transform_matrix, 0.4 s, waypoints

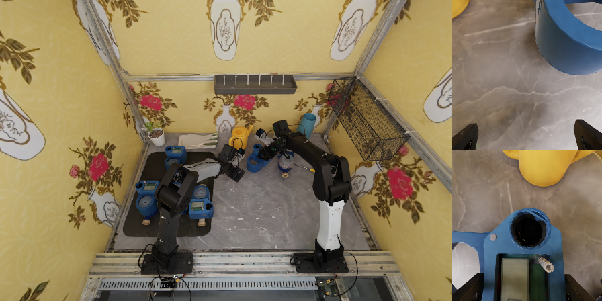R 498 -132 117, 39 38 -84, 72 -69 2, 68. L 424 23 55, 43 -37 -82, -68 -73 -2, 88. Camera -138 65 883, 65 1 -76, 0 -100 -1
right matrix: 0.569 0.725 0.389 0.498 0.617 -0.689 0.381 -0.132 0.544 0.023 -0.839 0.117; gripper: 0.068
left matrix: 0.593 -0.683 0.426 0.424 -0.573 -0.730 -0.373 0.023 0.566 -0.023 -0.824 0.055; gripper: 0.088

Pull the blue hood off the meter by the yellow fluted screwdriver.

right matrix: 0.586 0.695 0.416 0.513 0.591 -0.718 0.367 -0.123 0.554 0.031 -0.832 0.086; gripper: 0.050
left matrix: 0.578 -0.703 0.414 0.419 -0.576 -0.711 -0.404 0.021 0.578 -0.005 -0.816 0.072
